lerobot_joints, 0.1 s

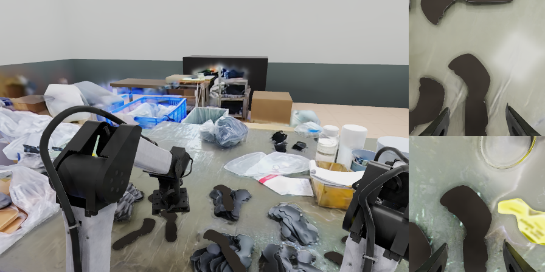R joints -34 139 123 -68 -9 -52, 426 -414 40, 17 7 -98, 32 -95 -1, 61. L joints -4 106 68 -32 -9 -23, 410 165 48, 37 15 -92, 37 -93 0, 65. Camera -170 -83 560, 90 22 -37, 23 -97 0
{"right_j1.pos": -34.0, "right_j2.pos": 139.1, "right_j3.pos": 122.8, "right_j4.pos": -68.0, "right_j5.pos": -8.5, "right_j6.pos": -51.6, "right_grip.pos": 67, "left_j1.pos": -3.7, "left_j2.pos": 105.9, "left_j3.pos": 68.5, "left_j4.pos": -31.9, "left_j5.pos": -9.4, "left_j6.pos": -23.3, "left_grip.pos": 70}

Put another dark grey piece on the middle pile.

{"right_j1.pos": -34.1, "right_j2.pos": 138.1, "right_j3.pos": 120.5, "right_j4.pos": -67.0, "right_j5.pos": -8.7, "right_j6.pos": -53.0, "right_grip.pos": 68, "left_j1.pos": -3.0, "left_j2.pos": 106.3, "left_j3.pos": 65.9, "left_j4.pos": -28.4, "left_j5.pos": -8.5, "left_j6.pos": -21.0, "left_grip.pos": 71}
